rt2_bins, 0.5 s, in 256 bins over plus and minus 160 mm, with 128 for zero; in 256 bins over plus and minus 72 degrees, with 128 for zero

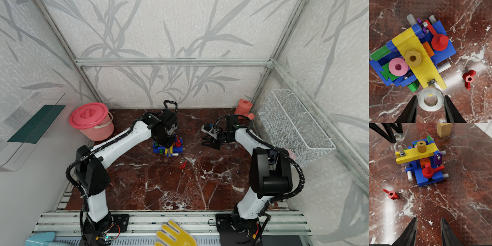R 367 -169 124, 19 79 -58, 96 -27 -7, 32. L 341 32 143, 22 -13 -97, -49 -87 0, 31. Camera -53 -57 797, 64 0 -77, 0 -100 0

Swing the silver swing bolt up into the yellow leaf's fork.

0 127 129 127 128 127 128 169 128 128 127 128 128 128 198
